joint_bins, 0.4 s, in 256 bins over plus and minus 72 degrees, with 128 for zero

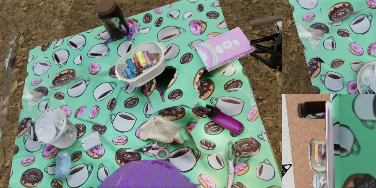R joints 1 162 97 63 -74 90, 545 -224 4, 25 97 -1, -3 0 -100, 43. L joints 13 77 97 -83 6 12, 278 449 310, 47 1 -88, -1 -100 -1, 93. Camera -1 -204 724, 45 35 -82, 17 -94 -30

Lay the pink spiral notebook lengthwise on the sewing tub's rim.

128 128 128 128 128 128 119 128 128 128 128 128 128 255
